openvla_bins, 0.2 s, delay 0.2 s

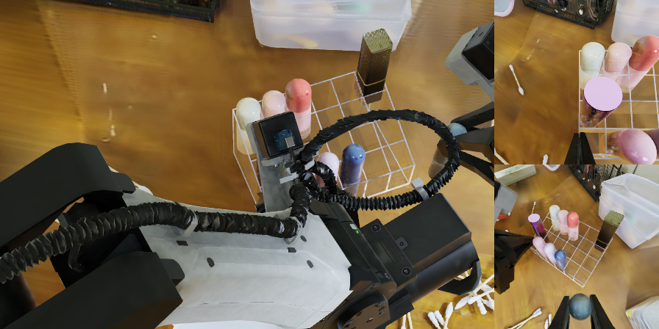R 173 -21 759, -66 -10 75, 56 -72 40, 20. L 17 34 821, -30 -39 87, 94 -30 20, 1. Camera 765, 0 -52 -86

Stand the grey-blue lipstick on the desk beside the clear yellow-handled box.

140 132 131 125 138 152 24 128 128 128 128 128 128 0
